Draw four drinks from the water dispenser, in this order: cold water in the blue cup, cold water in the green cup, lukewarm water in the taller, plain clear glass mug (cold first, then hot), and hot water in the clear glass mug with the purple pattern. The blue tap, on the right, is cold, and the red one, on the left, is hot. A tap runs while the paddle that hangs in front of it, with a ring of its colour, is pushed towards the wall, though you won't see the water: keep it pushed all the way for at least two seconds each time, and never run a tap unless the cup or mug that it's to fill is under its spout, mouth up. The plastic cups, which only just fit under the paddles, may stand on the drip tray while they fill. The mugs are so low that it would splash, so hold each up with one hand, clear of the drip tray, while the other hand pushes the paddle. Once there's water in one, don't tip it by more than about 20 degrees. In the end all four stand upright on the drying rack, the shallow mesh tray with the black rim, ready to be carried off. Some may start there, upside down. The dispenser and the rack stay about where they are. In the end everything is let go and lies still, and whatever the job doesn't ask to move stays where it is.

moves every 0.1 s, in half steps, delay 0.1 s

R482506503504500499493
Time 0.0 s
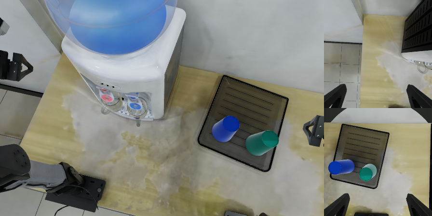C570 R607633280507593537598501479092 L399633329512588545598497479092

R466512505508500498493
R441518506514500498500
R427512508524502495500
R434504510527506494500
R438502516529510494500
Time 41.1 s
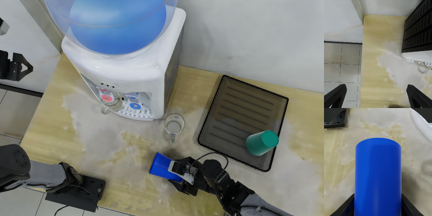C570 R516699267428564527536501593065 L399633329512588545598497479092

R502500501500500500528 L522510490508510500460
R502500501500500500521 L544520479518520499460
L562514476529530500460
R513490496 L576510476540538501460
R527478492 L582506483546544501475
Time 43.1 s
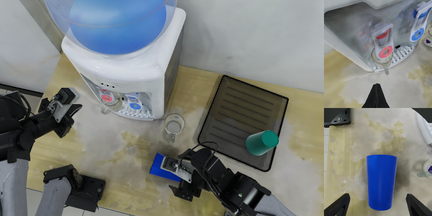C570 R518682265447583517533501594091 L440656309552558563567519428000

R498496509488508458500 L560508485532532497500
R498490509487508454500 L562508483534532495500
R502490506485508446500 L564504484538532495500
R492482509483506440500 L569514478534534495500
R497480505483506440500 L563510480531530493500
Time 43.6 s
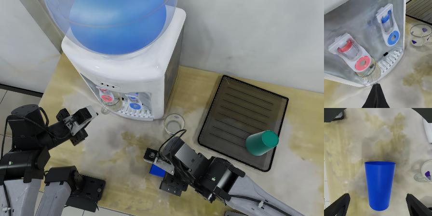C570 R509675269470595510534501594091 L454663303567546557547533418000

R520494496486506450500 L538496495525516493500
R529498492486506452500 L529494500523510493500
R531498491486504450500 L526494503522508496500
R523498493489504460500 L518496503518504497500
R524512495493502469500 L510494507514500498500
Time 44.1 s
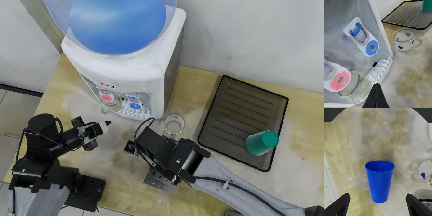C570 R505671270488599504536501593091 L461665300576539552537540416000

R535526490494502473500 L503490512512496499500
R528530496495502476500 L505492509512498499500
R518530499496502480500 L503494510510498497500
R516528499497502482500 L503494510510498497500
R516526499499500484500 L500492508510498497500
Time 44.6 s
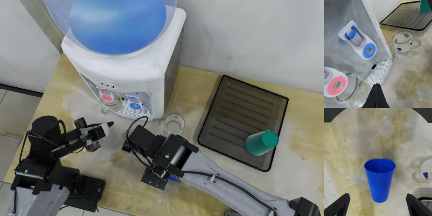C570 R505674270495600501537501593091 L463665300577537552536542417000

R515526500500500485500 L500492508508498498500
R515528502500500485500 L500492508508498498500
R515528500500500485500 L500492508508496498500
R516526499500500485500 L500492508508498498500
R515522500501500487500 L500492506508496498500
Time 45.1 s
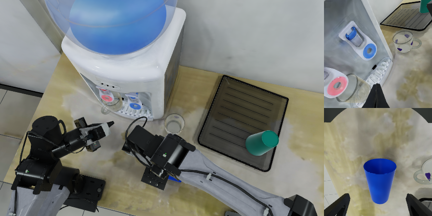C570 R506676270496600500537501593091 L463665300577537552536542417000

R515520500501500487500 L500492508508496498500
R515518500501500487500 L500494508506496498500
R515518500501500487500 L498494509506496498500
R515518500501500487500 L498494509506496498500
R515518500501500487500 L498494509506496498500
